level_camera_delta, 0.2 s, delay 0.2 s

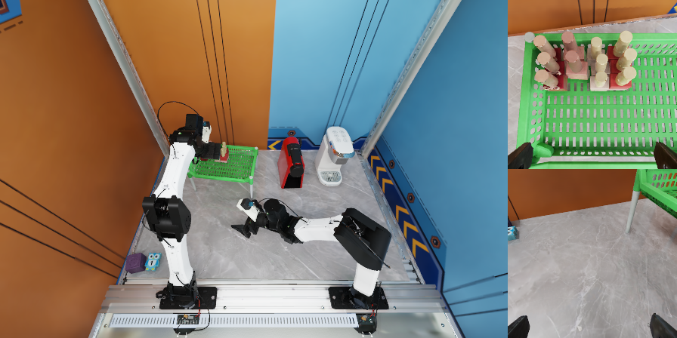R -65 770 392, -88 34 33, 35 0 94, 94. L -203 648 628, 8 83 55, 99 0 -14, 95. Camera 892, 0 77 64, 100 1 0

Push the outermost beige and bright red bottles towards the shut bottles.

R500500500500500500501 L499506497497500500501
